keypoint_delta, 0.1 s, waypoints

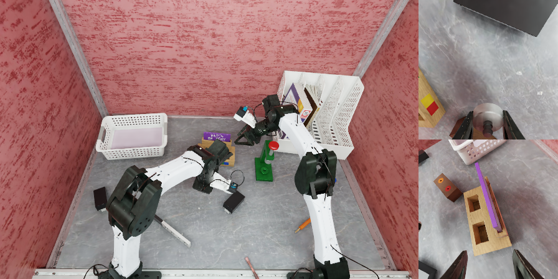R 144 753 638, -73 67 9, 34 25 91, 56. L 11 812 451, 7 98 19, -34 20 -92, 33. Camera 884, 2 77 64, 100 -2 0

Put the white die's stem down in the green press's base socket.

R487470476502510517536524505 L513483484537477587516480523
